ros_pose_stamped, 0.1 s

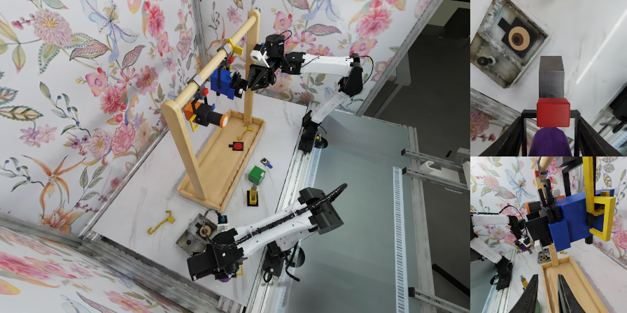R 288 -106 403, 23 97 -6, 96 -24 -16, 24. L 178 420 121, 16 -12 -98, -87 -48 -9, 64. Camera 92 508 883, 22 -52 -83, -92 -38 -1
right_pose: {position: {x: 0.2879, y: -0.1059, z: 0.4034}, orientation: {x: -0.606, y: -0.401, z: -0.504, w: 0.468}}
right_gripper: {position: 0.0237}
left_pose: {position: {x: 0.1779, y: 0.4196, z: 0.1206}, orientation: {x: 0.854, y: -0.510, z: 0.102, w: 0.011}}
left_gripper: {position: 0.0637}

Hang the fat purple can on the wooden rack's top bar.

right_pose: {position: {x: 0.2733, y: -0.1350, z: 0.4219}, orientation: {x: -0.612, y: -0.391, z: -0.571, w: 0.384}}
right_gripper: {position: 0.0236}
left_pose: {position: {x: 0.1977, y: 0.4257, z: 0.1695}, orientation: {x: 0.834, y: -0.533, z: 0.104, w: -0.099}}
left_gripper: {position: 0.0519}
